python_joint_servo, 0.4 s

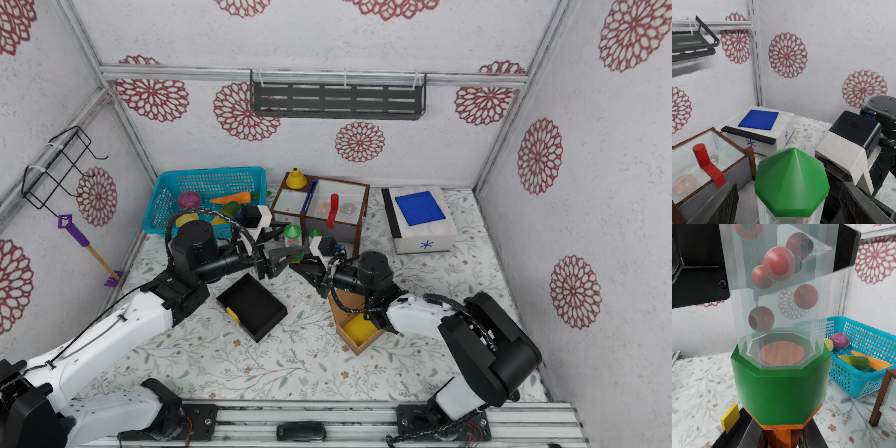R joints 37 89 36 53 -35 1, 281 25 229, 32 95 1, 95 -32 0, 18. L joints -31 67 47 15 32 1, 279 29 321, 44 -89 -7, -90 -45 0, 64. Camera -147 -51 881, 64 -1 -77, 0 -100 2
right.servo_j([0.639, 1.557, 0.635, 0.924, -0.603, 0.017])
right.gripper.move(0.018)
left.servo_j([-0.533, 1.172, 0.823, 0.267, 0.561, 0.025])
left.gripper.move(0.064)

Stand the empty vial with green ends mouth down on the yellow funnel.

right.servo_j([0.636, 1.485, 0.633, 0.801, -0.592, 0.060])
right.gripper.move(0.004)
left.servo_j([-0.311, 0.997, 0.690, 0.187, 0.754, 0.052])
left.gripper.move(0.066)
